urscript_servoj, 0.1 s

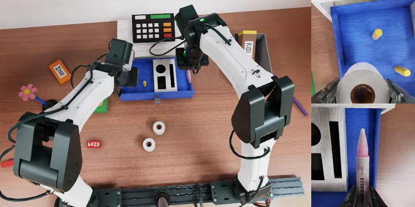R joints 18 124 111 -70 2 19, 429 -109 128, 12 0 -99, 0 -100 0, 12. L joints -20 108 74 -30 -4 -9, 422 114 96, 43 -8 -90, -17 -99 1, 43. Camera 72 30 786, 32 -2 -95, -7 -100 0
servoj([0.3086, 2.1713, 1.9365, -1.2140, 0.0280, 0.3285]) # right
rq_move(224) # right
servoj([-0.3445, 1.8812, 1.2865, -0.5255, -0.0709, -0.1515]) # left
rq_move(140) # left

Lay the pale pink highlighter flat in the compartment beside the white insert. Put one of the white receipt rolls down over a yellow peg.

rq_move(255) # right
servoj([-0.3487, 1.8809, 1.2778, -0.5216, -0.0733, -0.1508]) # left
rq_move(255) # left
